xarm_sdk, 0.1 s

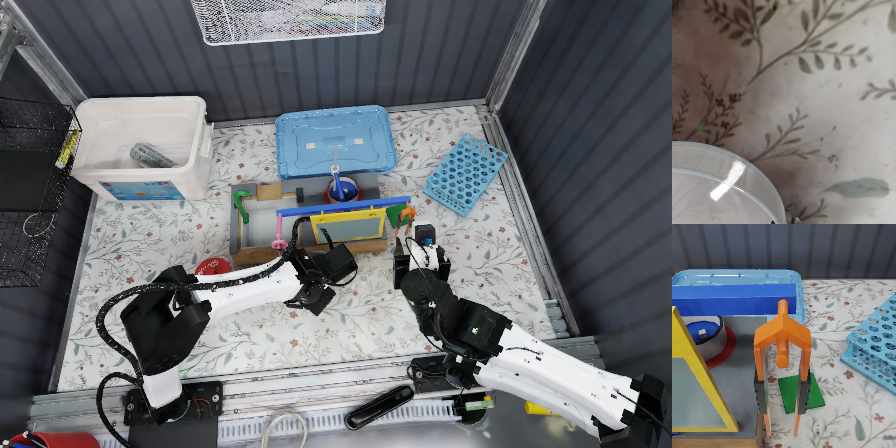R 232 -217 193, 95 -1 -31, -1 -100 1, 50. L 203 4 21, 21 4 -98, -69 -70 -18, 3. Camera -91 -49 923, 46 -3 -89, -10 -99 -2
right.set_servo_cartesian([232.3, -216.8, 193.3, 178.1, -72.1, 1.4])
right.set_gripper_position(452)
left.set_servo_cartesian([203.0, 4.5, 20.6, -169.7, -6.9, -45.8])
left.set_gripper_position(28)

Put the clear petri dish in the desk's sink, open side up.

right.set_servo_cartesian([232.3, -216.8, 193.2, 177.9, -72.1, 1.6])
right.set_gripper_position(457)
left.set_servo_cartesian([174.4, 19.4, 38.7, -170.2, -7.7, -38.2])
left.set_gripper_position(0)
